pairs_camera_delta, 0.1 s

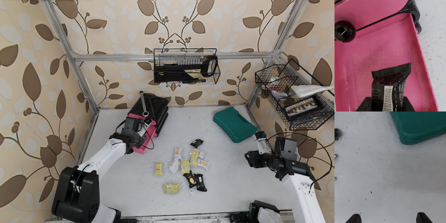R 403 205 758, -8 7 99, 99 -9 8, 55. L -151 131 864, 8 7 99, 78 62 -10, 28. Camera 870, 0 -69 -72

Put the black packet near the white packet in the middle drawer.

R: position x=+0 y=+0 z=+0 rotation rx=+0.0 ry=-0.1 rz=+0.0 grip=+1 | L: position x=+10 y=-37 z=+49 rotation rx=+10.7 ry=-1.7 rz=-1.4 grip=-3
